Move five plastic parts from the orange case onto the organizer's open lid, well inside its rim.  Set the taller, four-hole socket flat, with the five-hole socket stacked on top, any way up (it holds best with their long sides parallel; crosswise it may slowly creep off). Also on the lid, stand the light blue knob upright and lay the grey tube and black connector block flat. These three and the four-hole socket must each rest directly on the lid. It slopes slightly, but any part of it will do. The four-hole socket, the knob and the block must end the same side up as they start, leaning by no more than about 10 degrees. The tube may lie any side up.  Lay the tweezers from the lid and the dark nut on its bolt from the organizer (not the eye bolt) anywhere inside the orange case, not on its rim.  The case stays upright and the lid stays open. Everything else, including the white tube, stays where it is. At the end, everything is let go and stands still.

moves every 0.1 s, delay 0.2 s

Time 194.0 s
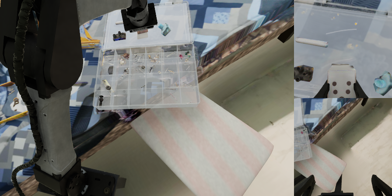C565 R578561292510586550597502477093 L488624380492589545598500519034

L500500500
hold
hold
L500501499500500500520
L500501500500500500520
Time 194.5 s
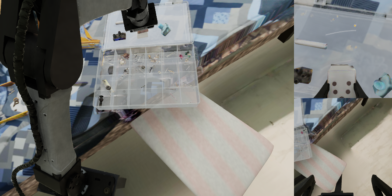C565 R578561292510586550597502477093 L488624380492589546598499519034

L500500500500500500512
hold
hold
hold
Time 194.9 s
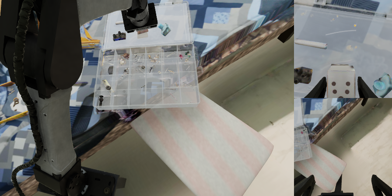C565 R578561292510586550597502477093 L488625380492589546598499519053

L500493499
L500486499
L500475499
L501465499
L501461496
L500459492
L499459490
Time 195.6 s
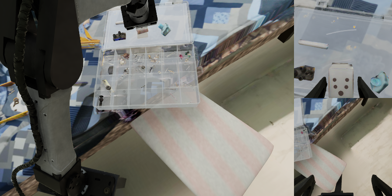C565 R578561292510586550597502477093 L488621380491589545598500519053

L499455492503500499500
L500455494504499498500
L500458495504499498500
L499464496504499498500
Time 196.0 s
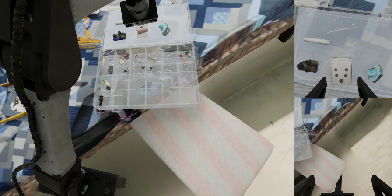C565 R578561292510586550597502477093 L488617378491590542598502518053

L499468496504499498500
L499471497504499498500
L499471499505499498500
L500471500505499498500
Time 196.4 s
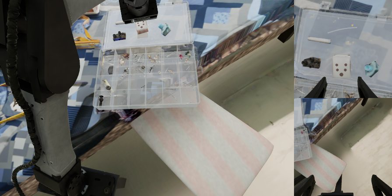C565 R578561292510586550597502477093 L488613377490590541598502518053

L500471501506499497500
L500471501506499497500
L500472501506499497500
L500473501506499497500
